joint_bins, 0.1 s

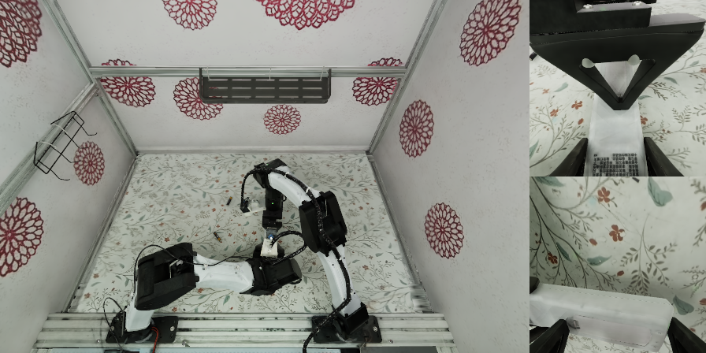R joints 30 131 112 -84 -7 -56, 333 -91 63, -21 0 -98, 97 -8 -21, 90. L joints -74 118 69 -11 -54 -54, 244 -79 56, 86 -7 -51, -10 -99 -3, 49. Camera -127 -62 887, 64 0 -77, 0 -100 0

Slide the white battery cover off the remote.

128 128 128 128 128 128 249 128 128 128 127 128 128 16
